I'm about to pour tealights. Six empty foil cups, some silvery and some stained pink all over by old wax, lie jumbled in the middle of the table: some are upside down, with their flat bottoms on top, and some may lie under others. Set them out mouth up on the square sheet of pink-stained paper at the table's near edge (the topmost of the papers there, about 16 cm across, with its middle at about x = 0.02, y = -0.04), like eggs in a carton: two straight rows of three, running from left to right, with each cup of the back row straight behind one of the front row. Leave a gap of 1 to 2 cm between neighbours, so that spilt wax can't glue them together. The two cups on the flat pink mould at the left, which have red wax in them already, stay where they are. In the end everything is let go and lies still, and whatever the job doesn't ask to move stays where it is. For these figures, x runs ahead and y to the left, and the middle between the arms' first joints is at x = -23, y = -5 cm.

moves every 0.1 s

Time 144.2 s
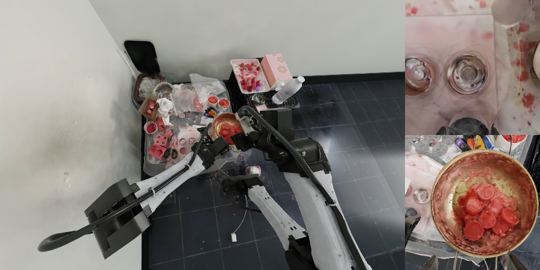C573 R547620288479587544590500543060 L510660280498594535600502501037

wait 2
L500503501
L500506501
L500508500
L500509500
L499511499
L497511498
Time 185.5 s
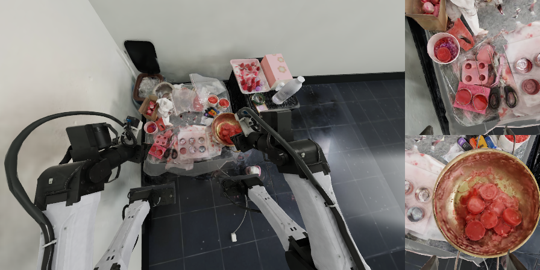C573 R546620287478587544590500545059 L448622277511587547597501476060

hold
hold
hold
hold
hold
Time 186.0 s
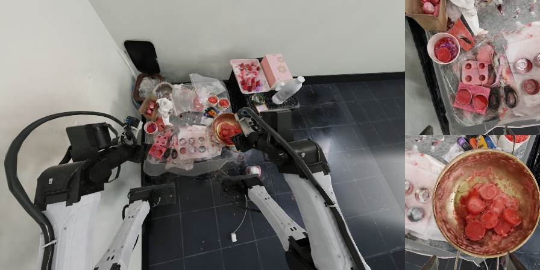C573 R546620287478587544590500545059 L448622277511587547597501476060

hold
hold
hold
hold
hold
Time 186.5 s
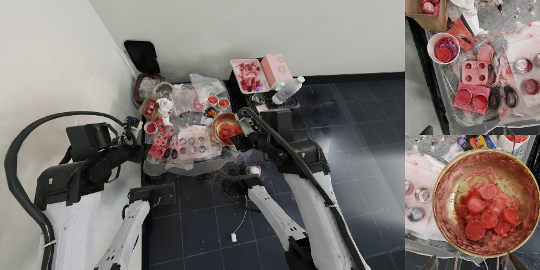C573 R546620287478587544590500545059 L448622277511587547597501476060

done
